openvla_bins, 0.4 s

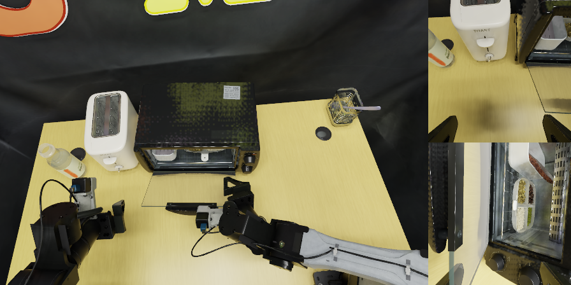R 38 136 695, -34 -42 84, -6 -89 -46, 80. L -276 158 634, -2 -32 95, 100 -5 0, 92. Camera 835, -1 -44 -90

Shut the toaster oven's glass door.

126 96 131 127 133 126 222 128 128 128 128 128 128 255
